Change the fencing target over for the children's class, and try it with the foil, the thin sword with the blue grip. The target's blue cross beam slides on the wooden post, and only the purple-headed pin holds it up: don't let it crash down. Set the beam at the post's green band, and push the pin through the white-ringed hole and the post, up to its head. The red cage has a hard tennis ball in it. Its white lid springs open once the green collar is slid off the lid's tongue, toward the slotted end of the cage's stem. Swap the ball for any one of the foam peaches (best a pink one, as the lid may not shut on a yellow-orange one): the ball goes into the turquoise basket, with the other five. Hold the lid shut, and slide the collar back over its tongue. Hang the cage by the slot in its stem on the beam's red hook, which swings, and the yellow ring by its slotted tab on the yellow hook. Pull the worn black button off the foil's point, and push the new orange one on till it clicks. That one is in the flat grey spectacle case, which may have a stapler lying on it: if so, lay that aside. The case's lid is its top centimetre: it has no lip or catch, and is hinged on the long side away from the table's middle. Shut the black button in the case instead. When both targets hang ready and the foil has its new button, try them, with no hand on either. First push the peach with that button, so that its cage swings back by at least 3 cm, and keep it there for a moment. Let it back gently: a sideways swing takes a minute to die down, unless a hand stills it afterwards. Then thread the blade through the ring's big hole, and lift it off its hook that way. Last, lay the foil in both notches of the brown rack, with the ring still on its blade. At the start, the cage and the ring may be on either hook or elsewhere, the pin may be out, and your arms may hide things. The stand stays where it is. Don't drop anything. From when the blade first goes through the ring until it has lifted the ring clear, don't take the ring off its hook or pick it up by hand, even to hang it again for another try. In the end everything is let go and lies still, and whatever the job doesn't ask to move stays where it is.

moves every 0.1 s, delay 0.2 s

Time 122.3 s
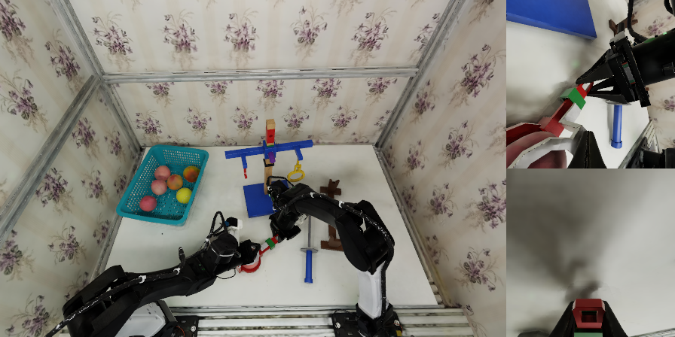C551 R523726344477596485560501420024 L507709331570550551564425487000

L494526496496499506500
L491526494495499508500
L491526494495499508500
L491527494495499508500
L491527494495499508500
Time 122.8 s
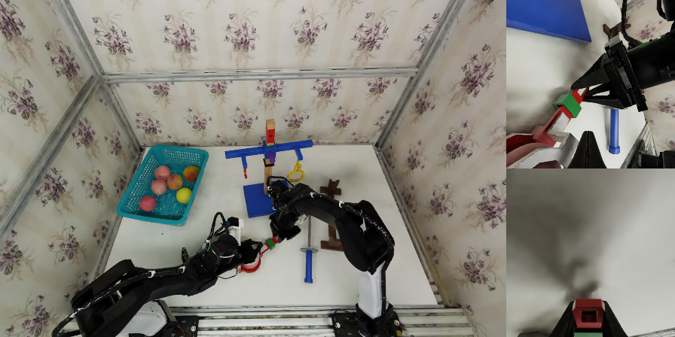C551 R523726344477596485560501420024 L508709333572546552561423484000

L491526494495499508500
L491527493494499509500
L491527493494499509500
L484525487490499513500
L477523481486499518500
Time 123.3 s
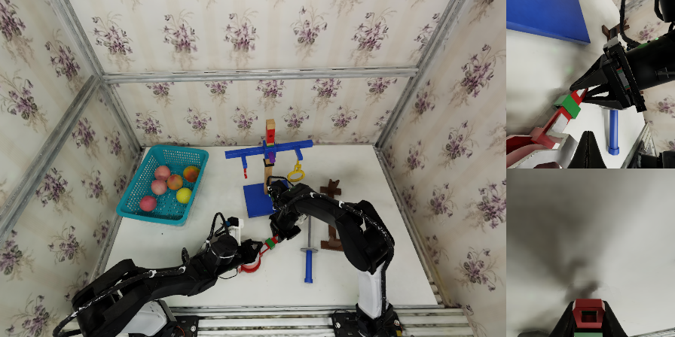C551 R523726344477596485560501420024 L508709333572545553561422484000

L475508480486500517500
L476494480488500515500
L478477482493500509500
L480465484497500504500
L475465481
